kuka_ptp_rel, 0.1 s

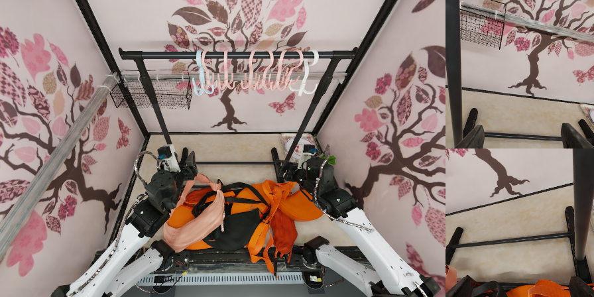R joints 23 51 54 -30 7 28, 292 -202 299, 86 24 -44, 6 -92 -38, 80. L joints -37 45 51 -13 -29 -16, 279 199 382, 99 -13 -8, -10 -96 25, 69. Camera -116 62 906, 63 -1 -78, -2 -100 0

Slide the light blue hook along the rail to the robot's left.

R: PTP_REL {A1 -0.72, A2 -0.87, A3 -0.50, A4 2.77, A5 1.04, A6 -3.21}
R: GRIP(72.7)
L: PTP_REL {A1 -1.36, A2 2.59, A3 2.12, A4 4.47, A5 -1.35, A6 3.50}
L: GRIP(55.7)
